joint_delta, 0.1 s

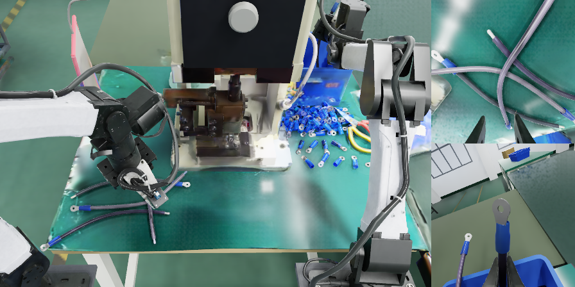R joints -4 134 101 21 -1 19, 680 -351 185, 98 -4 -20, -10 -94 -33, 7. L joints -42 84 53 -49 -5 98, 216 138 71, 19 -4 -98, -64 75 -15, 29. Camera -252 -15 708, 67 -2 -74, -2 -100 2

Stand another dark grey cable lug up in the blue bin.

R500500500501500500527 L492532466571475490499
